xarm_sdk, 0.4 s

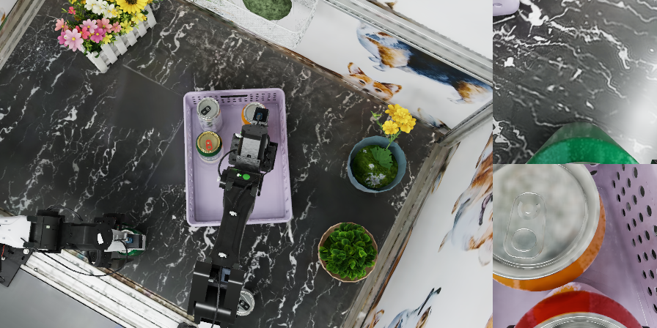R 501 -165 83, 54 16 -83, 28 -96 0, 66. L 145 -13 83, 24 -53 -82, -91 -42 0, 78. Camera 216 -291 1483, 16 9 -98, 47 -88 0
right.set_servo_cartesian([501.5, -165.1, 82.7, -179.8, -34.3, 16.0])
right.set_gripper_position(609)
left.set_servo_cartesian([144.8, -13.3, 82.6, 179.9, -35.4, -65.4])
left.set_gripper_position(717)

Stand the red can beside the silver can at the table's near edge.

right.set_servo_cartesian([494.4, -168.6, 124.0, -179.8, -34.0, 15.5])
right.set_gripper_position(234)
left.set_servo_cartesian([143.6, -9.8, 109.5, 179.8, -33.6, -65.1])
left.set_gripper_position(725)
